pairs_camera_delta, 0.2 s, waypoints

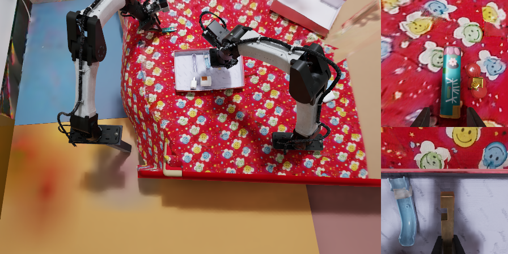R 120 -266 932, -4 -2 100, 100 -7 4, 9. L -140 -443 992, 58 17 80, 19 92 -33, 36. Camera 917, -1 -22 -98

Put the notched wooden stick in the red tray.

R: position x=-3 y=-4 z=+8 rotation rx=-0.5 ry=+0.2 rz=+0.0 grip=-9 | L: position x=+2 y=+4 z=+10 rotation rx=-0.6 ry=-0.5 rz=+0.6 grip=+1
